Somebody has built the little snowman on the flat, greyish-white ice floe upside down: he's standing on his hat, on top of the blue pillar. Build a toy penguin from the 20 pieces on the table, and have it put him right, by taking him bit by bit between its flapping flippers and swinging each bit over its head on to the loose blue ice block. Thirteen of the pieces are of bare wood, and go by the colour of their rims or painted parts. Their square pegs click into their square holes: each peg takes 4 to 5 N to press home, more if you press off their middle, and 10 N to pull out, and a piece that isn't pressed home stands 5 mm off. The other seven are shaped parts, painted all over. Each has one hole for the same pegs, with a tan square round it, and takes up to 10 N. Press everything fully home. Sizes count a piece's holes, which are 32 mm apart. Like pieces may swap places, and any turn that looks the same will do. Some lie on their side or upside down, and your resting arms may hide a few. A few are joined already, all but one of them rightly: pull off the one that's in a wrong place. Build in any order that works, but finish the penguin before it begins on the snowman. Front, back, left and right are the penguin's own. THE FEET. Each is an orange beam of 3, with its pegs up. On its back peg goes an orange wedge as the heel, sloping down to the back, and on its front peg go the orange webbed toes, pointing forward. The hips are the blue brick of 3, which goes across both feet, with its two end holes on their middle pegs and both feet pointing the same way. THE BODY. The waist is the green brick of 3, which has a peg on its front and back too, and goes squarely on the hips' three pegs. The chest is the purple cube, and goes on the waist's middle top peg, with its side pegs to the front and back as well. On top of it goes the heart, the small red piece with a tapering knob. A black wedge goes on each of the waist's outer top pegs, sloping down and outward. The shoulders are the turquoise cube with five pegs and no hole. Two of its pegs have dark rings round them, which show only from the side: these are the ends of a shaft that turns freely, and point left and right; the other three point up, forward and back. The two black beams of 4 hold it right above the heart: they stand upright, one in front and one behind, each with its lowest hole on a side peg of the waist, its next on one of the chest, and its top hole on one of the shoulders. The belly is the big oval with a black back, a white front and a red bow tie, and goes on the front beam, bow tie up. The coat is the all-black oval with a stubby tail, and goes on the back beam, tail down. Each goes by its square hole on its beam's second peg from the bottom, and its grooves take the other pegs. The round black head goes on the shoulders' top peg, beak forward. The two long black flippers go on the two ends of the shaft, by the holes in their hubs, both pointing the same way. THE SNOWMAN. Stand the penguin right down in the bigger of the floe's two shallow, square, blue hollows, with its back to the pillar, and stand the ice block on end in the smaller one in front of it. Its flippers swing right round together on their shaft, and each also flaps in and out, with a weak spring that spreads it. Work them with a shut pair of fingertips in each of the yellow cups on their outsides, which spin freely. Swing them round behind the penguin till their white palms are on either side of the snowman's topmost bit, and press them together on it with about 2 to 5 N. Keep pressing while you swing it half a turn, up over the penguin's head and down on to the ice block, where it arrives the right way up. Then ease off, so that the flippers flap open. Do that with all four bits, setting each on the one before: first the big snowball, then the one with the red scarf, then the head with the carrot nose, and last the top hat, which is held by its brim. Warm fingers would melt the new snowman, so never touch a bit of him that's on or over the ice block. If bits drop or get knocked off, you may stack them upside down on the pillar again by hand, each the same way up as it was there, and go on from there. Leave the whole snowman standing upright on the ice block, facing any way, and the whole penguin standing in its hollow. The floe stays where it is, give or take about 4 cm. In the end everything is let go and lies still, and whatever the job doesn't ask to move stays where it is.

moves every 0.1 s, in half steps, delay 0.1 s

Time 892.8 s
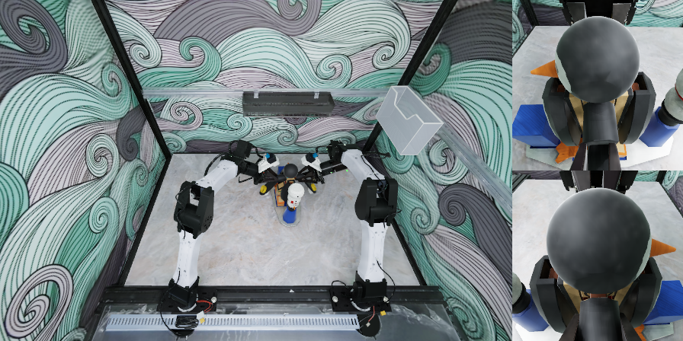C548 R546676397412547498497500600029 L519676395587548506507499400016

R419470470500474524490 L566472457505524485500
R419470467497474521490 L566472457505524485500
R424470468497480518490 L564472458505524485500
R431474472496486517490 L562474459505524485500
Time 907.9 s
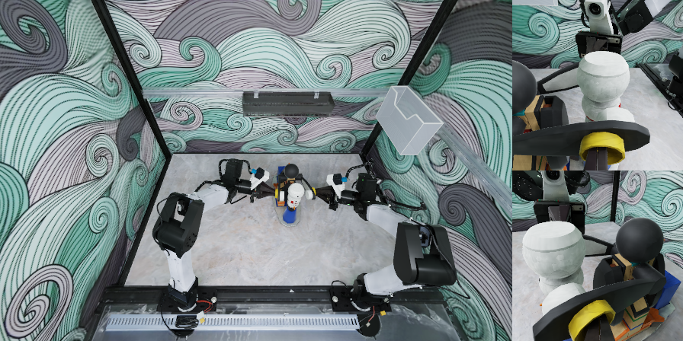C548 R556669374407516534535498594000 L518670371598517493493495400000

R498456510516500497500 L502452511516494497500
R498462507514500498500 L499458508513494497500
R498468504511500498500 L500464506513494497500
R500472503511502498500 L498468504511494498500
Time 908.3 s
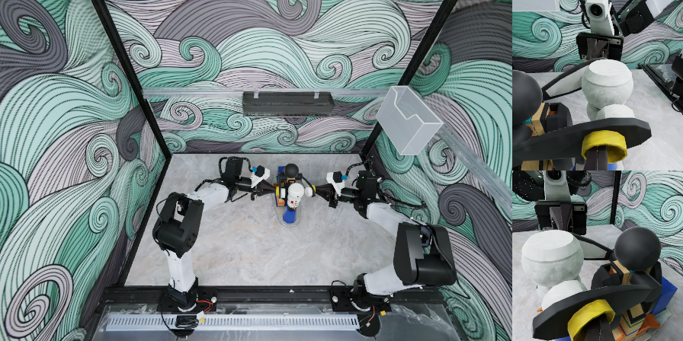C548 R555667375407515534534496594000 L518668373598517493494498400000

R500472503510502499500 L498468504511494498500
R500472503510502499500 L498468504511494498500
R503472503511502498500 L498468504511494498500
R503472503511502498500 L498468504511496498500
R501472502509502498500 L498472501509496498500
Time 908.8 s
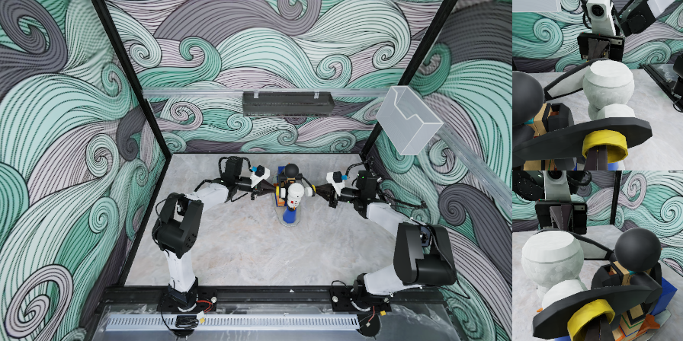C548 R555667375407515534534495594000 L518667373598517495495499400000

R501472502509502498500 L498478501507498496500
R501474502509502498500 L500484500506500498500
R503474503509502498500 L500486500
R503474503509502498500 L500486500
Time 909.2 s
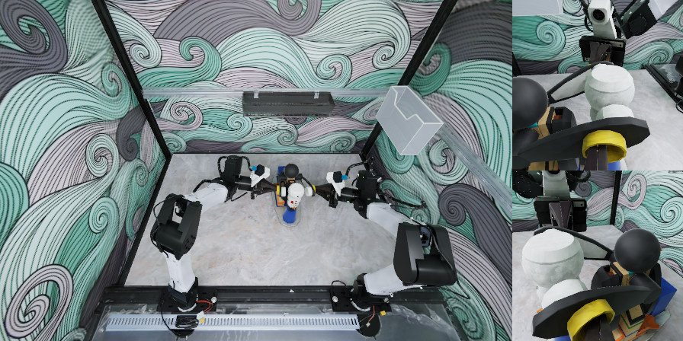C548 R555667375407515534534495594000 L518666373599517496496500400000

R501474502509502498500 L500486500
R501474502509502498500 L500486500
R501474502509502498500 L500486500
R501474502509502498500 L500486500
R503474503509502498500 L500488500
R503474503509502498500 L500490500
R501478502507502499500 L500496500
R501482502507502499500 L500500500
